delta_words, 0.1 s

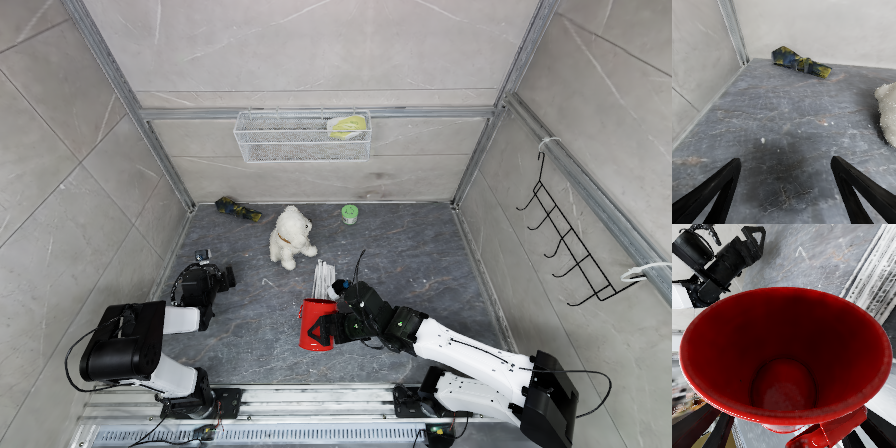R -34 735 261, -75 65 13, 65 67 35, 90. L -409 821 495, -17 45 87, 98 0 19, 94. Camera 891, 0 76 65, 100 1 0

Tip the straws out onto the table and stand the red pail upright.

R right 8 down 19 near 5 tipnear 1 ccw 1 tipright 3 close 41
